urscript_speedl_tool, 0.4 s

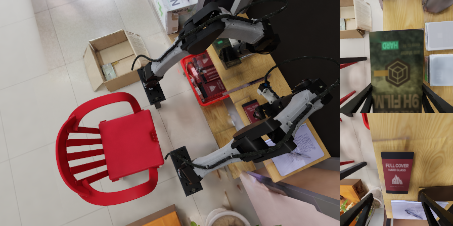R 432 701 152, -4 100 -1, 93 4 38, 93. L 291 708 449, -17 91 38, 93 2 37, 81. Camera 1232, 0 98 20, 100 0 0

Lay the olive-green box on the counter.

speedl(in_tool([0.000, 0.000, 0.000, 0.00, 0.00, 0.00]), a=5) # right
rq_move(0) # right
speedl(in_tool([-0.018, 0.030, 0.061, -0.02, 0.00, -0.04]), a=5) # left
rq_move(42) # left
